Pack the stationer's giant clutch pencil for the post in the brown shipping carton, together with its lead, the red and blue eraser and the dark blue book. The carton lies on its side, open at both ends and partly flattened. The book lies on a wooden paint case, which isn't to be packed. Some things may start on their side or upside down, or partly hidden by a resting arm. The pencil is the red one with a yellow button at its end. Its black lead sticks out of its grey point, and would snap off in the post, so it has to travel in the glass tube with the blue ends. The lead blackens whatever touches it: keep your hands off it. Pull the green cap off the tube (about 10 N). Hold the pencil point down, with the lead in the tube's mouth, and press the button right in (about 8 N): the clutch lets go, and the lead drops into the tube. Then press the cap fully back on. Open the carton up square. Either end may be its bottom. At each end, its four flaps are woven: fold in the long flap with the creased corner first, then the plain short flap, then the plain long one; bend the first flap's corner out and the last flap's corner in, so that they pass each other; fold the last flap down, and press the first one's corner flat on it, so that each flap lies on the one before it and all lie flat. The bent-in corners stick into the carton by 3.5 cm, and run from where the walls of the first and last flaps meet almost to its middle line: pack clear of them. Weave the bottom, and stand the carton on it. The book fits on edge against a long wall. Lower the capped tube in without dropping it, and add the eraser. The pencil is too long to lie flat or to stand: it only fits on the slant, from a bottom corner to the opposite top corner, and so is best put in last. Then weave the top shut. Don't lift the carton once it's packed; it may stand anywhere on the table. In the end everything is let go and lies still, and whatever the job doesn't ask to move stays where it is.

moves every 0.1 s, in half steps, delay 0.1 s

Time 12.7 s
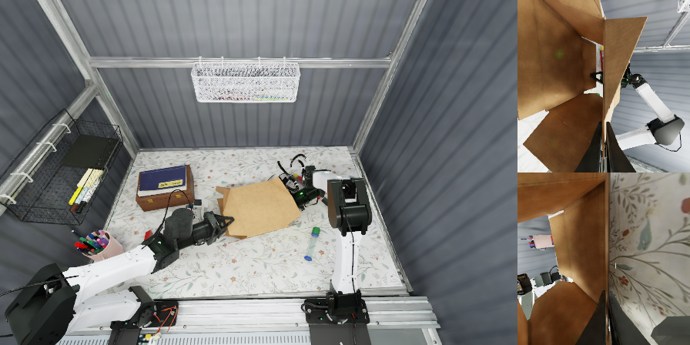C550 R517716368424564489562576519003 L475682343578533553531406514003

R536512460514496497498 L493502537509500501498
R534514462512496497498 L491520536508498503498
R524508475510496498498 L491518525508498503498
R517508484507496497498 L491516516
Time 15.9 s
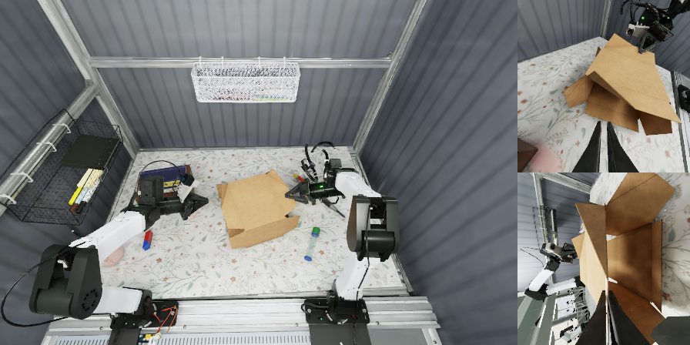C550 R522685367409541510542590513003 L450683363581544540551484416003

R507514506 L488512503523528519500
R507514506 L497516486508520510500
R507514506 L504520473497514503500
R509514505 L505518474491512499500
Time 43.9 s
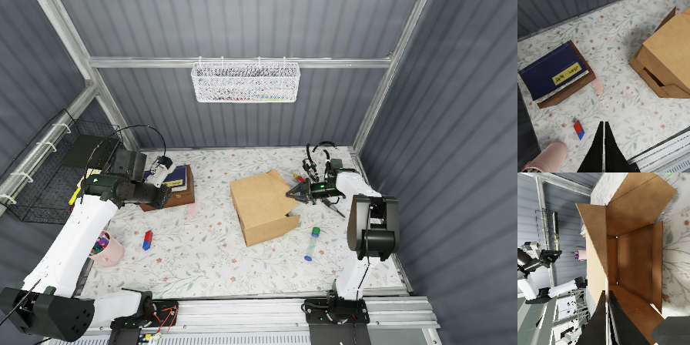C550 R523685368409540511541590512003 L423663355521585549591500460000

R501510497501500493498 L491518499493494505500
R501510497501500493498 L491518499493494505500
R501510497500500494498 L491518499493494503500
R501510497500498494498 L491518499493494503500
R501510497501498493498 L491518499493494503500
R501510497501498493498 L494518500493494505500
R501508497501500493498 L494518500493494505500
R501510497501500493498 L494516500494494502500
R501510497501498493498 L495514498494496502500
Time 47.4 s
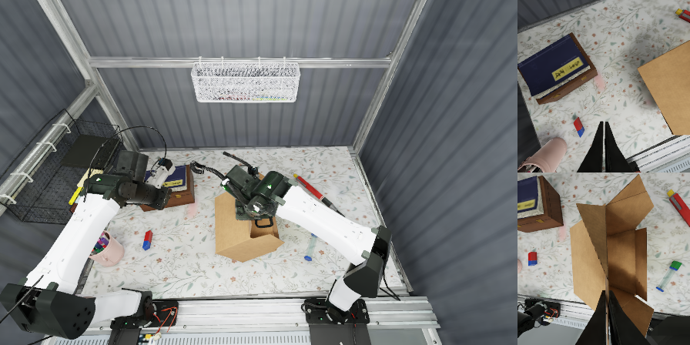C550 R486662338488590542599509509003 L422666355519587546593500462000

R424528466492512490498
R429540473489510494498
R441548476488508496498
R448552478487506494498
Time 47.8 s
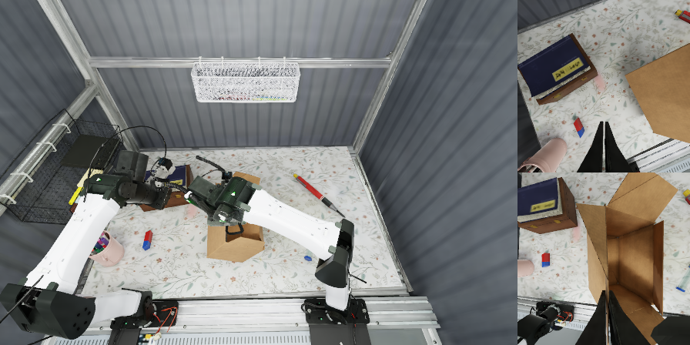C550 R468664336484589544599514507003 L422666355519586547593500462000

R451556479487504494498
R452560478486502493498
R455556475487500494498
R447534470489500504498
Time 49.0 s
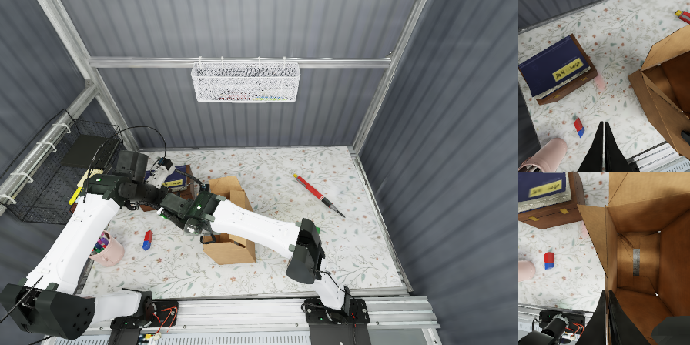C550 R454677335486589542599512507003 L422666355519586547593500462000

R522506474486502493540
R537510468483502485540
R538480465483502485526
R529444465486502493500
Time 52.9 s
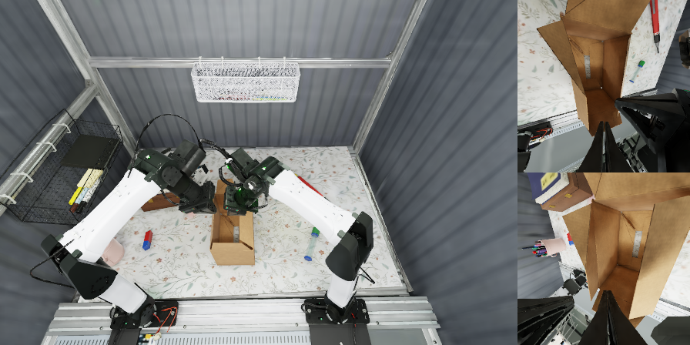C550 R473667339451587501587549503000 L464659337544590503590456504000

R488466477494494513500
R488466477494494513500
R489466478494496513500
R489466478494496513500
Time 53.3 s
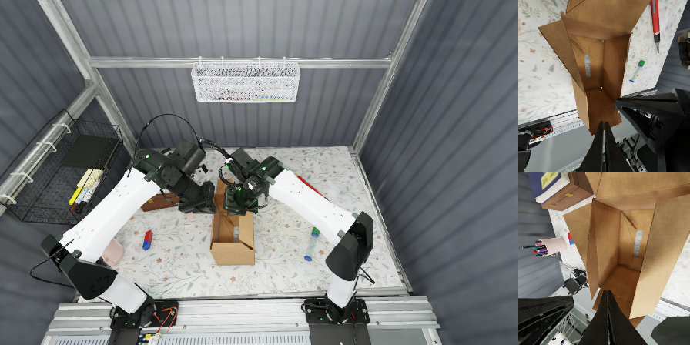C550 R473667339450587501587550503000 L463659337544590502590456504000

R494476490498496501500
R497486499502496488500
R495506498502496488500
R494528490499496492500
R506540476494494496500 L520488513506500489500
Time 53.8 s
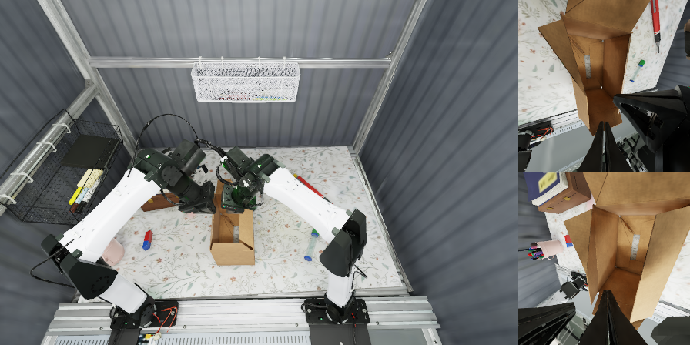C550 R473669341456590502590544504000 L463659337544590502590456504000

R509544473491492499500 L542476529514502477500
R518516480493496505500 L544506534512502471500
R527486487497498510500 L541540531507500469500
R518462491502500514500 L528564521502498478500
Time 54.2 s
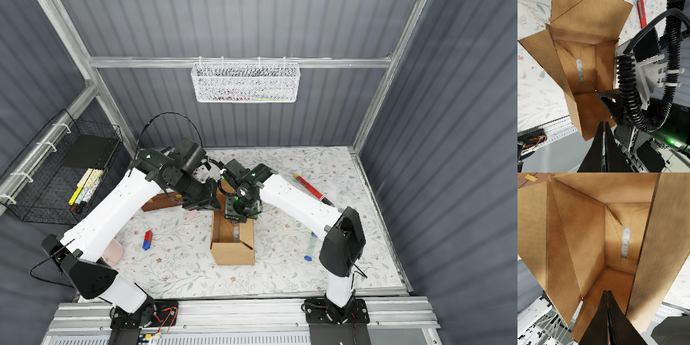C550 R476680338463593497593537504000 L467659340551586504586449502000

R510454492502500516500 L525558514504498483500
R501456491502498514500 L522540506507500486500
R497466488501498513500 L516538496505500491500
R498468486498496512500 L512524491504502494500
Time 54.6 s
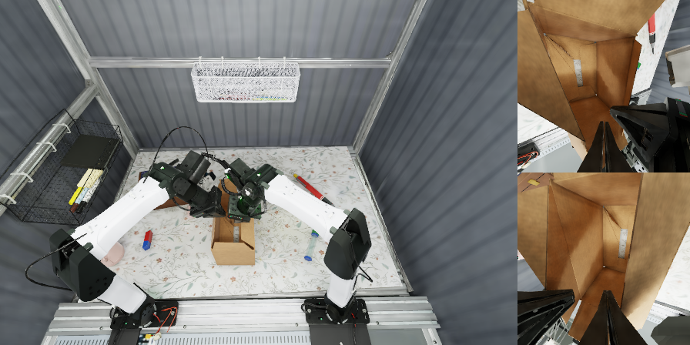C550 R478679338462593499592538504000 L469672341554584501584446503000

R501470482497496510500 L509508490504502494500
R512464482497496510500 L492496490504502494500
R525460481495496509500 L476494488
R539454484496496510500 L462492487
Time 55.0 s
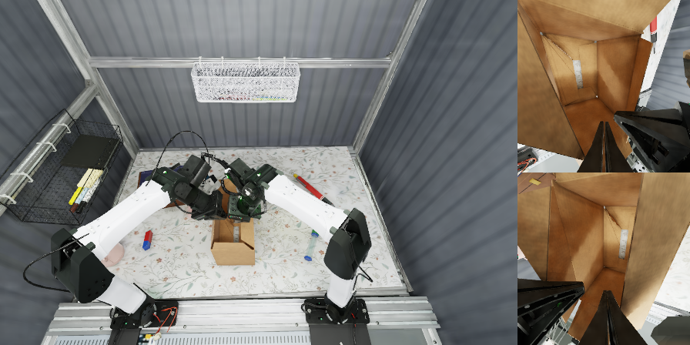C550 R478678339462592499592538506000 L469675341556583501583444502000

R551450482496496510500 L454496486
R557454481497496510500 L451500485
R558460479497496508500 L451502481
R557472481496496506500 L452506483
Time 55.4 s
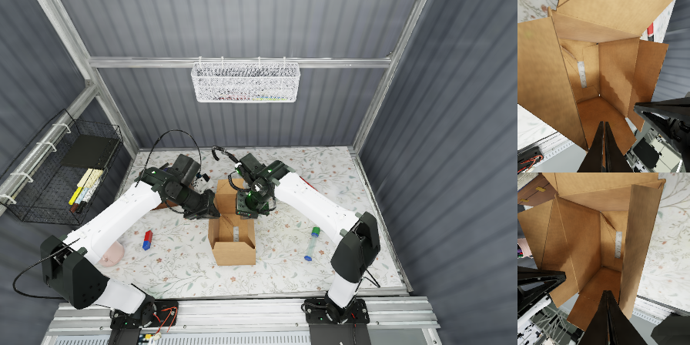C550 R485674340459591501591540506000 L463673341557582503582443502000

R555478482496496506500 L452506483501504502500
R553490481494496507500 L452512483
R552496479495494509500 L454516482
R558504466489498504500 L451524470493502505500
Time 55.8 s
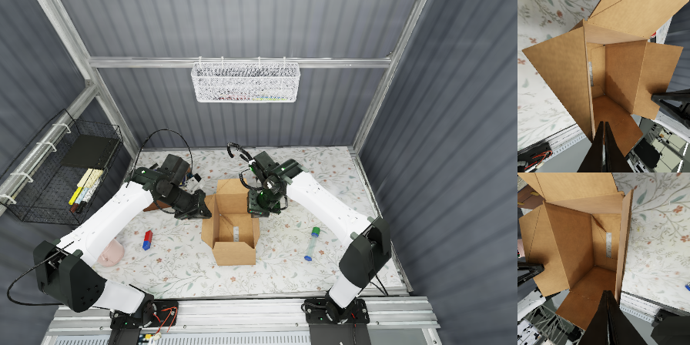C550 R493675341460592501592539506000 L456674341557582503582443502000

R562508456483500500500 L447530459485500506500
R536464466489500504500 L457494479491490510500
R513424480495500509500 L466456501496480512500
R478400511504502516500 L501434497508476520500
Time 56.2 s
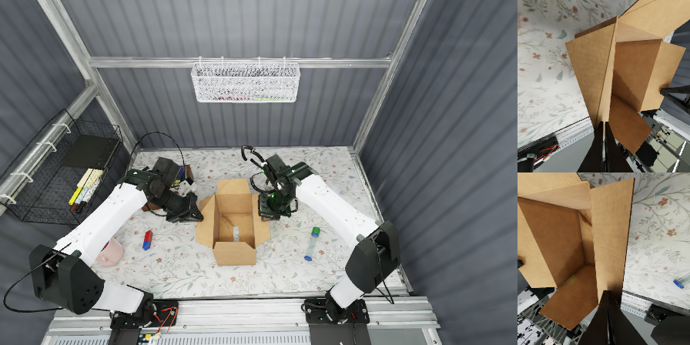C550 R501676339463593497593537503000 L450674340555584501583445507000

R453394543511504522500 L533430491515472526500
R431430564509506522500 L568458455516474535500
R419460571504508520500 L586474435516474539500
R412476576504510520500 L608476437522480532500
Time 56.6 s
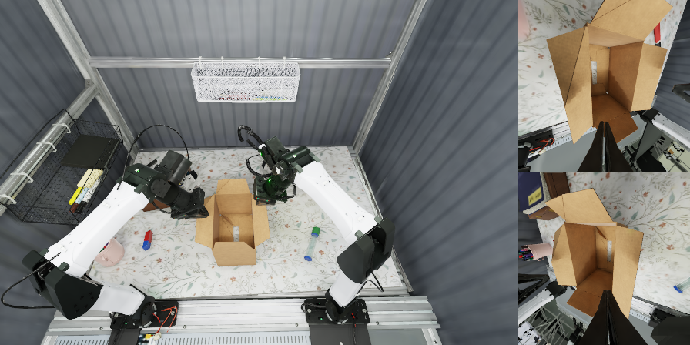C550 R495665349457590506590543506000 L459666336545589510589454505000

R404470582508510525500 L626470449528486521500
R396460589516508530500 L598504480523486514500
R391452598522506532500 L559540502515484511500
R416478564516504528500 L507566519508480510500
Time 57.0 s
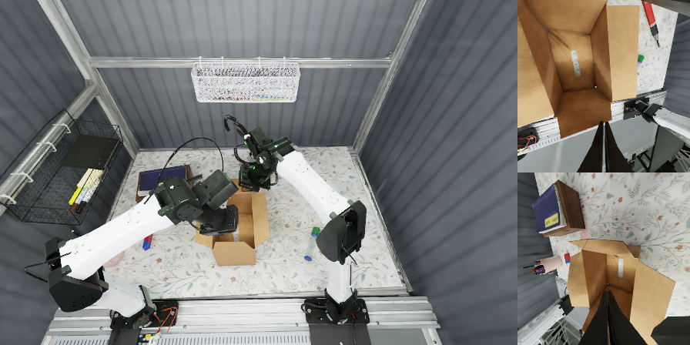C550 R482666364452587513588548504000 L480663324537591516593463496000

R445506529509502522500 L484578519504482511500
R478534483496500512500 L486556512503488507500
R494538464490498508500 L492522512507490501500
R494496479496498512500 L498498516509490496500
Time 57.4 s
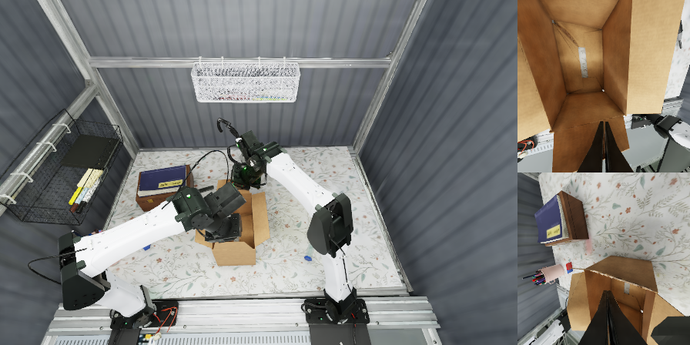C550 R476677369452586514587548503000 L479674324529594517595470501000

R487458501502500516500 L495496515507488497500
R481430518508500520500 L492498497506488498500
R479424523508498520500 L491498482506490500500
R481440527505498517500 L493498471506490500500
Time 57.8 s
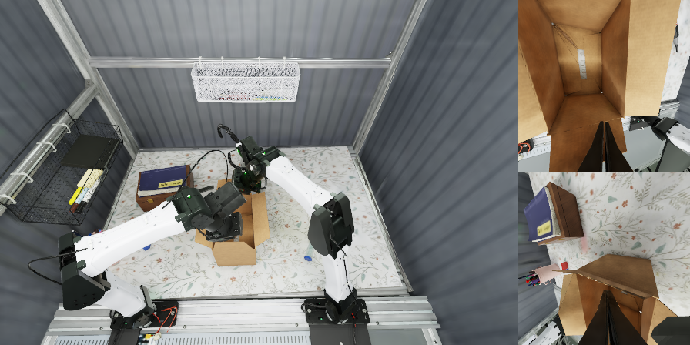C550 R476678369451586514587549504000 L479674325530594518595469503000

R487466527499498513500 L492494464506492500500
R494484511493498509500 L491494463506492498500
R495486498493496509500 L490498463504492499500
R494478490495496509500 L489502461504492499500
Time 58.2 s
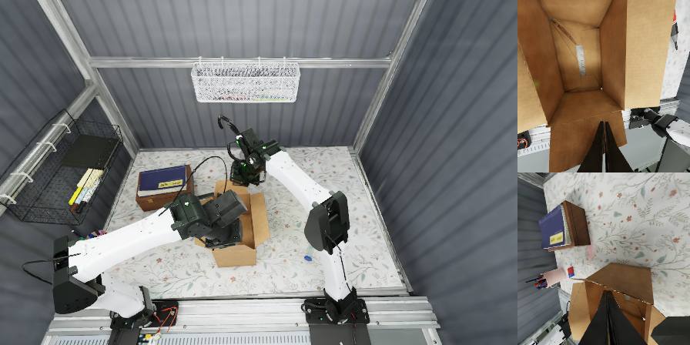C550 R475676375450585517586550504000 L479673319531593520595468503000

R492474490496496510500 L491504463504492500500
R500482478490496506500 L480514456502494506500
R506486467484496502500 L471520454500496511500
R505458470486496503500 L469494465499496509500
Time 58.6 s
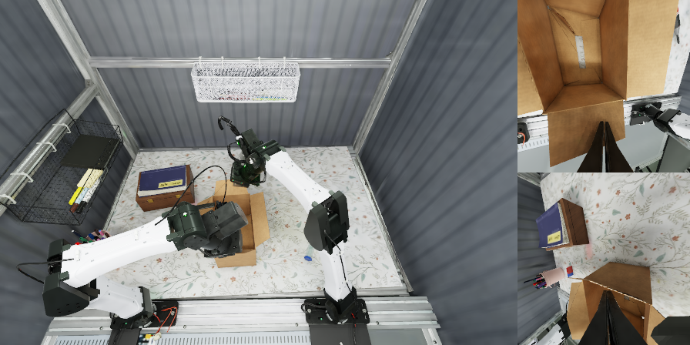C550 R475676374451586516587550503000 L479674313530593519595469503000

R499426477490496506500 L473462481501494508500
R487400494499496513500 L488432496504494500500
R482396503505496517500 L504414505508494493500
R488432492499496513500 L501450504506494498500
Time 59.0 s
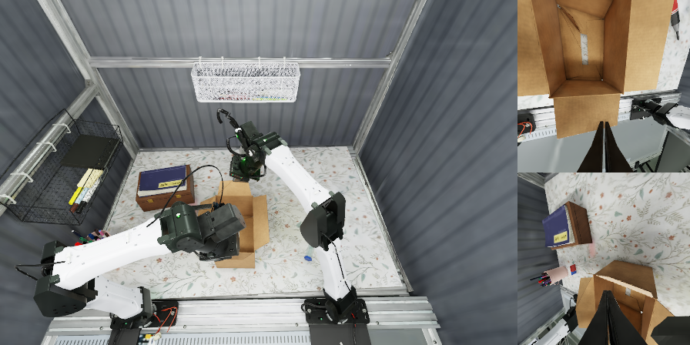C550 R475667375450585517586550504000 L478667310531593519595468503000

R495468483493496509500 L494486500501494504500
R499490477487496505500 L487508499501494508500
R496492480490496506500 L489508500502496506500
R493488483490496508500 L492504501502496506500
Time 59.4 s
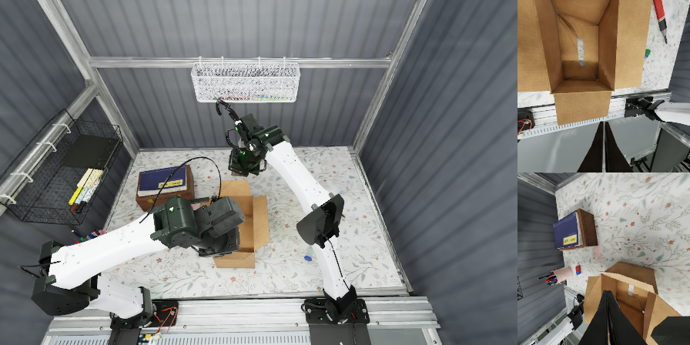C550 R475663376449584518586551504000 L479662311532593520594467503000

R493482483493496509500 L494504500503496503500
R492480486494496511500 L494504500503496503500
R492480486496496510500 L496502501503496503500
R492478486496496510500 L496502501503496503500
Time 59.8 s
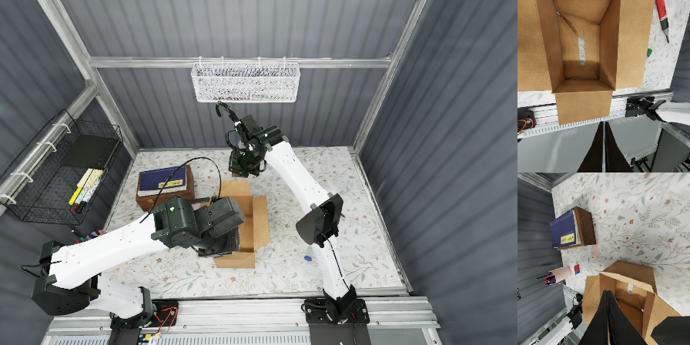C550 R475663375450585517586550504000 L478663311531593519595468503000

R492480486496496510500 L496502501503496503500
R492478486496496510500 L496502501503496501500
R492478486496496510500 L496500501504496500500
R492478486496496510500 L496500501
R492478486496496510500 L496500501
R492478486496496510500 L496500501
R493480488496496510500 L496500501
R494482491497498508500 L496500501
R498488494 L496500501
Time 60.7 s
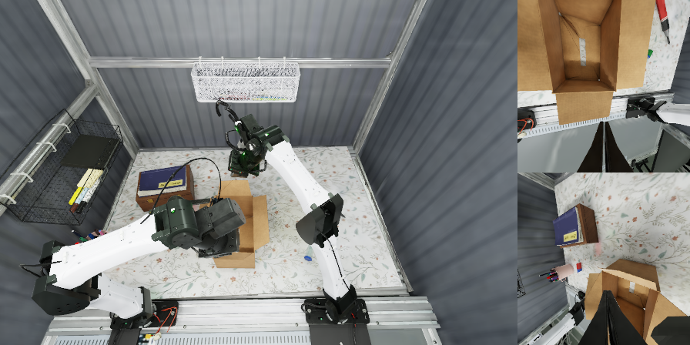C550 R474662374447583515585553505000 L478663311530593521595468504000

R499492496
hold
hold
hold
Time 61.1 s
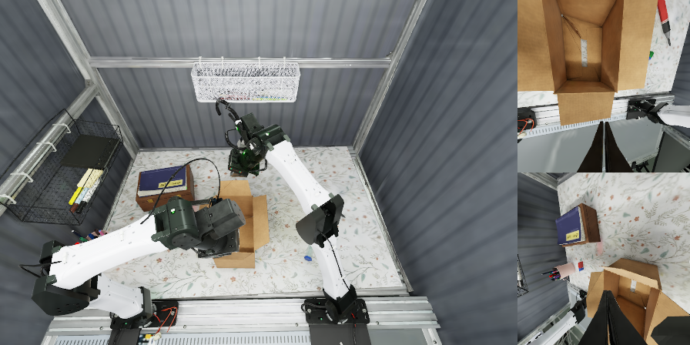C550 R474661374446583515584554505000 L478663311530593521595469504000

hold
hold
hold
R539502512523482497500 L451506507494508511514
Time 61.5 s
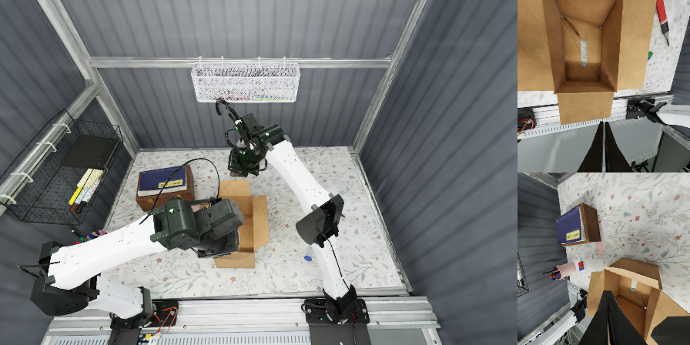C550 R474661374446583514584554505000 L478663311530593522595468504000

R579504524545462495500 L399508512489516522508
R620506525557454492500 L364506522487516527510
R630478530569450496500 L353504525487516527500
R624466525572448497500 L359506524486518525510
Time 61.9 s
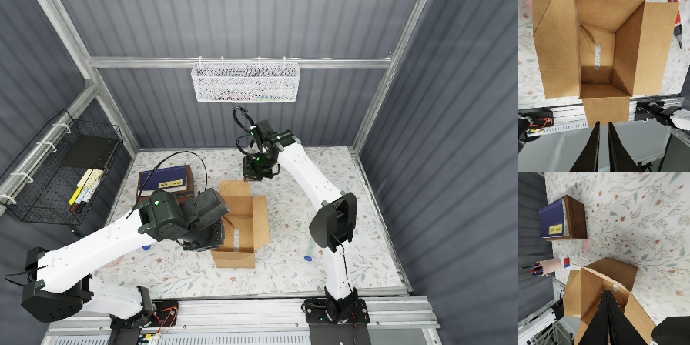C550 R492669376449585516586547521000 L462662317523595520597475505012

R618474520571446493500 L364512527484520526507
R617488518565446491500 L370518531486520523511
R621500516562446488500 L375524531487520522507
R620500514562446488500 L379538531489518520510
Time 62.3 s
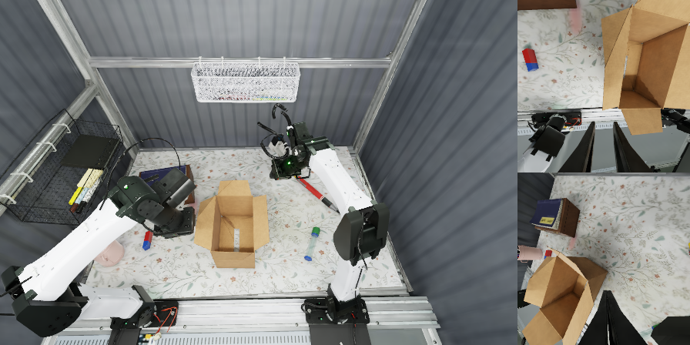C550 R514670378448581527580535548000 L440664325512598516599487507025

R618498511562444488500 L382546534490516519506
R618496509564444487500 L388560537491516516509
R617496507564444487500 L392568543495514515506
R621502507554456489500 L398578545498514516508
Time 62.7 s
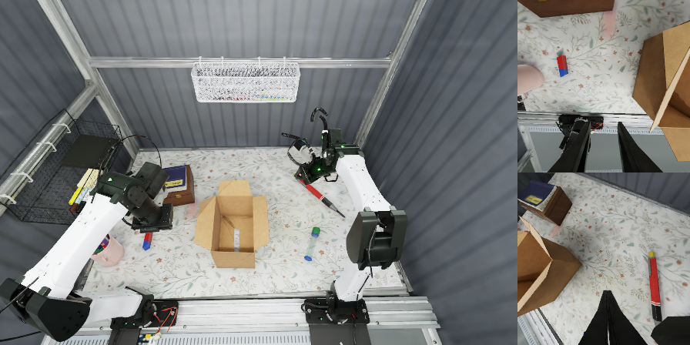C550 R537673381447577535571517568000 L420674330502599510600497509036

R625506510546468490500 L402584546500514515505
R576500506532476494500 L405592547498514516507
R526504500520480496500 L405598549498512516505
R488506498511482500500 L410602534491508514507
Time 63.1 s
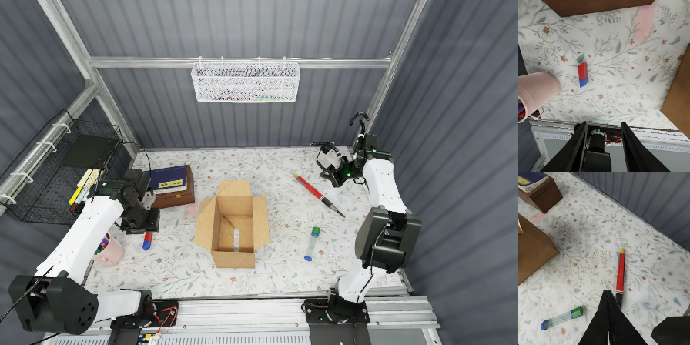C550 R557673383448573544567502575000 L403688335494600506599505509045

R477504496505484502500 L415602519485502510505
R481504495503488503500 L442568512490502506500
R481504497501492504500 L470536510494504502500
R483504496501492504500 L490510513500508500500
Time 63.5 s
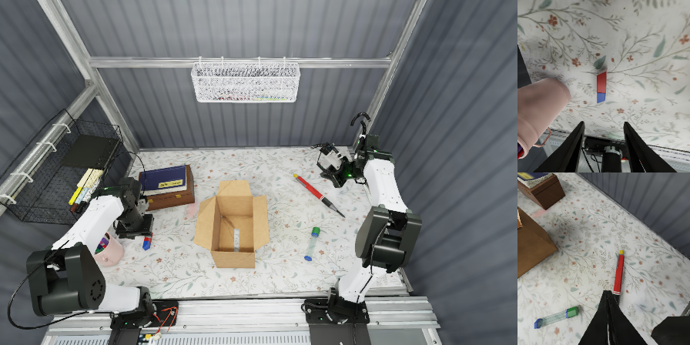C550 R556673383447572544564500577000 L393701336489599500599511511050

R483504496501492504500 L497504508499506498500
R483504496501494504500 L499504503
R483504496501494504500
R483504496501494504500 L500504500
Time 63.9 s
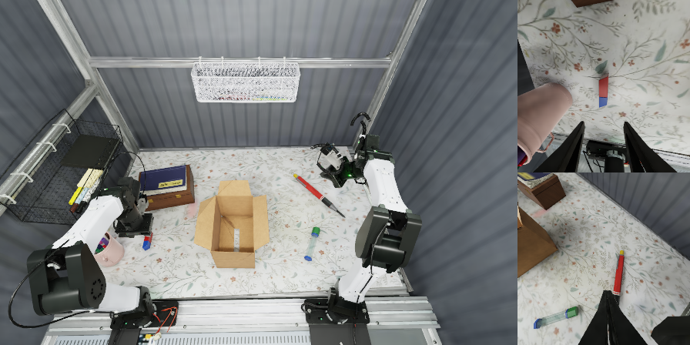C550 R556673383447572544564499577000 L393701337489599502599511509050

R483504494500494504500 L499504498
R483504494500494504500
R483504494500494504500
R483504494500494504500
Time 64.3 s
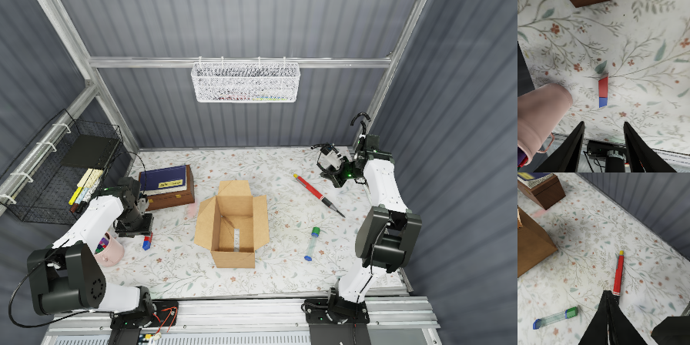C550 R556673383447572545564499577000 L393701337489599502599511508050

R483504494499494503500
R483504494499494503500
R487504494499494503500
R490504496
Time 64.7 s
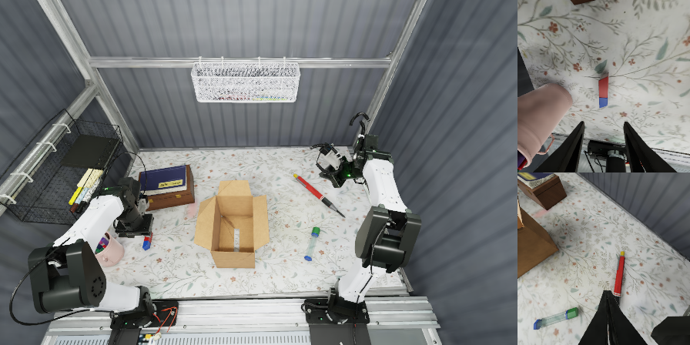C550 R555673383446572544563499578000 L392701337489599500599511508050

R491504495 L503498501
R491504495 L503496501
R491504495
R491504495
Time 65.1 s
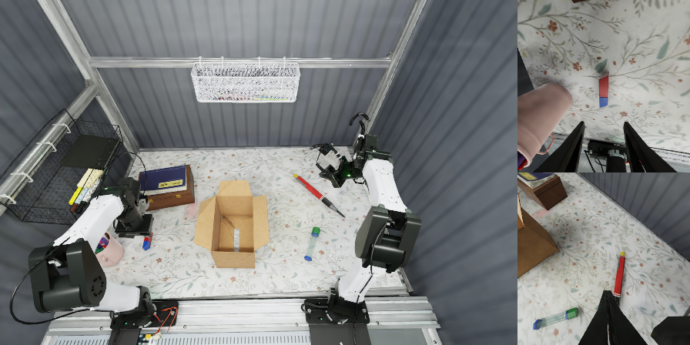C550 R555673383446572544563499578000 L392701337489599500599511507050

R491504495
R491504495
R493504494
R494504496
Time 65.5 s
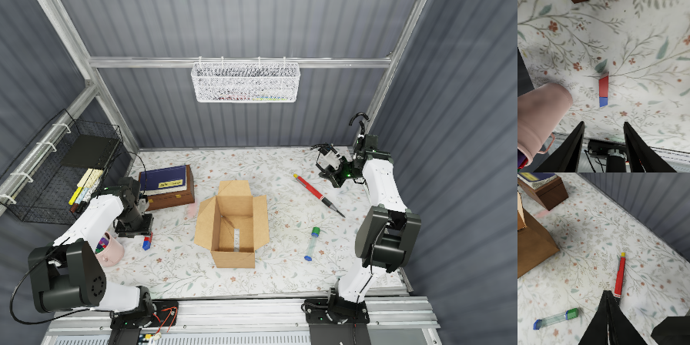C550 R554673383445571543562499579000 L392701337489599500599511507050

R497504497
hold
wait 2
L497524510505498502500
L493546520510498503500
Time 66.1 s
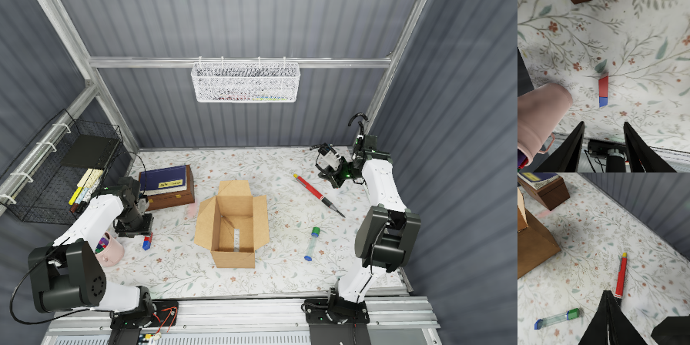C550 R554674383445571543561500579000 L392701337490599500599510507050

L491568516507498501500
L490578508
L490572506
L490566508507498501500
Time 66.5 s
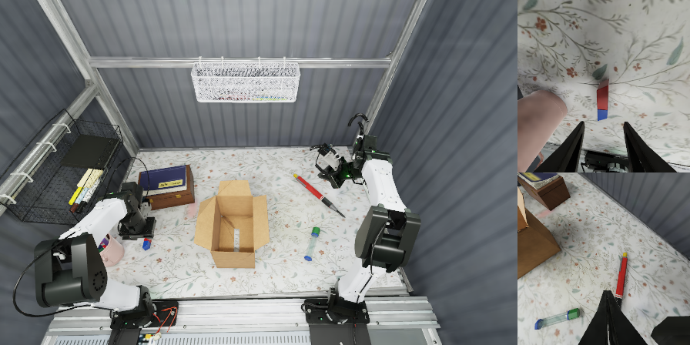C550 R554674383445571543561500579000 L392711338489599501599511509050

L492564501503498501500
L494566491498498501500
L496548491
L496528495
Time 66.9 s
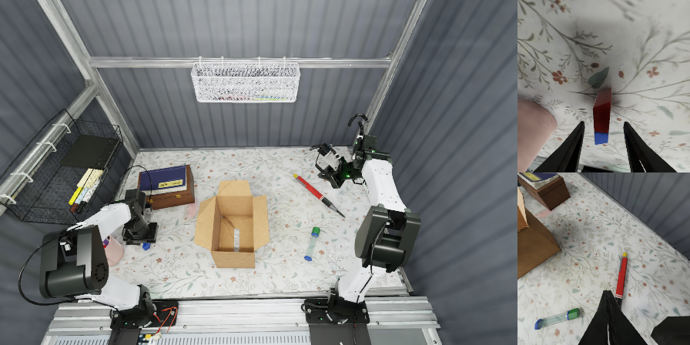C550 R554674382445571543561500579000 L391719337490599500599510510050

L499512481493500499460
L503508460484500498460
L504470457483498496468
L506432461486498497484
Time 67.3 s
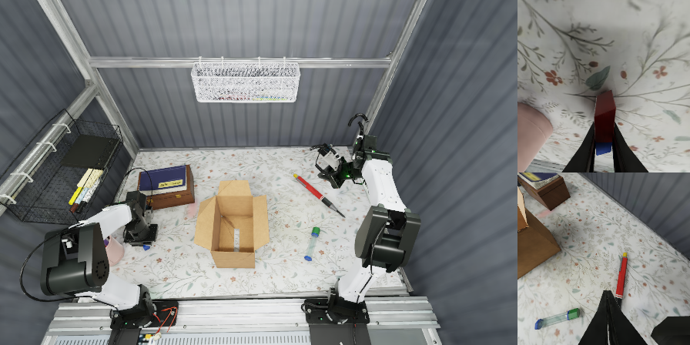C550 R554674382445571543561500579000 L391720337490599498599510510017

L514396471490494497484
L520374485499490498484
L547376483500492496490
L573386473495494493490
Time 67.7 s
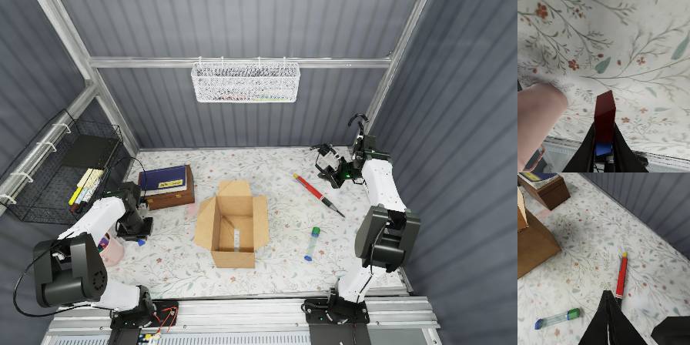C550 R554674382445571543561500579000 L392705337490600498599510511017

L591392470494494491490
L592392472497492493490
L594396477499488492490
L595398479501488491490
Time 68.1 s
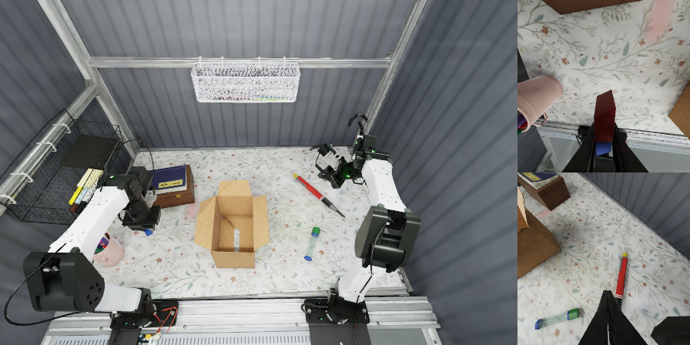C550 R554674382445571543561500579000 L408684338495600502600505508017

L604410484503488490490
L610422488503488490490
L620444493500490489490
L628456496502490488490
